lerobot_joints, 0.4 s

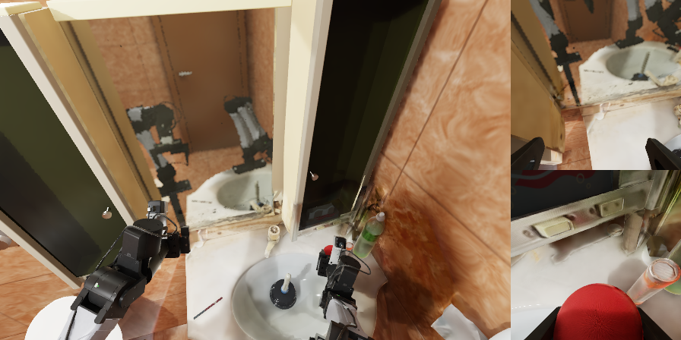R joints -27 68 13 26 -11 -7, 302 -337 83, 85 -20 -49, -23 -97 0, 60. L joints -23 53 67 -48 -19 -13, 280 176 316, 84 1 -54, 0 -100 -1, 92. Camera -69 -60 895, 71 -1 -71, -3 -100 -1
{"right_j1.pos": -26.7, "right_j2.pos": 68.0, "right_j3.pos": 13.0, "right_j4.pos": 25.6, "right_j5.pos": -11.2, "right_j6.pos": -7.4, "right_grip.pos": 65, "left_j1.pos": -23.1, "left_j2.pos": 53.0, "left_j3.pos": 66.7, "left_j4.pos": -48.5, "left_j5.pos": -19.1, "left_j6.pos": -12.7, "left_grip.pos": 100}

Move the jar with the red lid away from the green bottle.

{"right_j1.pos": -16.2, "right_j2.pos": 85.8, "right_j3.pos": 19.6, "right_j4.pos": 37.9, "right_j5.pos": 4.4, "right_j6.pos": 1.2, "right_grip.pos": 57, "left_j1.pos": -23.1, "left_j2.pos": 53.0, "left_j3.pos": 66.7, "left_j4.pos": -48.5, "left_j5.pos": -19.1, "left_j6.pos": -12.7, "left_grip.pos": 100}
